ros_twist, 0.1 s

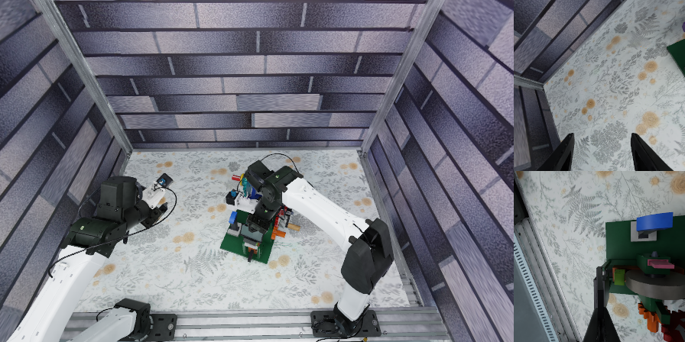R 233 -29 194, -11 37 -92, 90 -35 -25, 4. L 288 254 278, 75 -10 -65, -50 -73 -46, 56. Camera -115 -36 903, 63 -1 -78, -2 -100 0

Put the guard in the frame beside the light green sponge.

right_twist: {linear: {x: 0.000, y: 0.000, z: 0.000}, angular: {x: 0.02, y: -0.03, z: 0.01}}
right_gripper: {position: 0.000}
left_twist: {linear: {x: 0.002, y: 0.003, z: -0.001}, angular: {x: 0.00, y: 0.00, z: 0.00}}
left_gripper: {position: 0.055}
